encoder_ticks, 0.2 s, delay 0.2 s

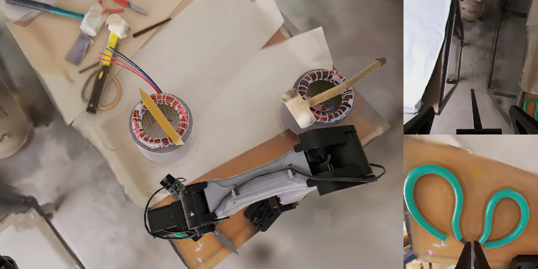R joints 59 79 44 -56 1 59, 101 -57 40, -1 -1 -100, 0 -100 1, 5. L joints 13 77 98 -85 8 11, 272 274 293, 44 -3 -90, 0 -100 3, 92. Camera 63 -15 940, 19 -20 -96, -73 -68 0
2714,2943,2554,1411,2056,2715,5,2199,2924,3162,1080,2136,2175,92

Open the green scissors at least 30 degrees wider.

2712,2955,2531,1449,2055,2711,4,2199,2924,3162,1080,2136,2175,92
